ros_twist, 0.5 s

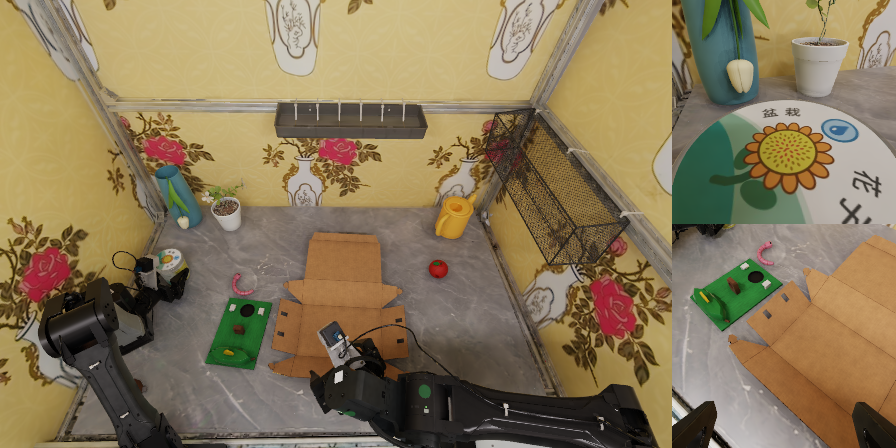R 146 -24 195, 62 45 -64, 60 -80 0, 88. L 467 447 39, 95 -29 -14, -29 -96 0, 73. Camera -68 -16 845, 66 -2 -75, -2 -100 1

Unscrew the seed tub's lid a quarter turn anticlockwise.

right_twist: {linear: {x: 0.001, y: 0.000, z: -0.001}, angular: {x: 0.00, y: 0.00, z: 0.02}}
right_gripper: {position: 0.088}
left_twist: {linear: {x: -0.002, y: -0.002, z: 0.006}, angular: {x: 0.00, y: 0.02, z: 0.00}}
left_gripper: {position: 0.032}
